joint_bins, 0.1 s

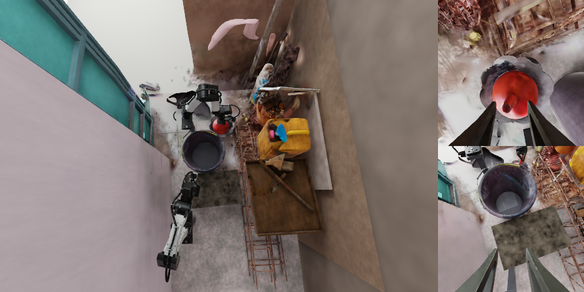R joints 75 64 52 -44 0 0, 74 -117 487, 14 54 -83, 97 -25 0, 44. L joints 2 121 33 15 6 19, 297 395 197, 30 -9 -95, -29 -96 -1, 49. Camera 225 -166 1711, 1 23 -97, 100 -3 0

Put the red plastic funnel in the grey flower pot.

128 128 128 128 128 128 120 129 104 129 105 129 129 134
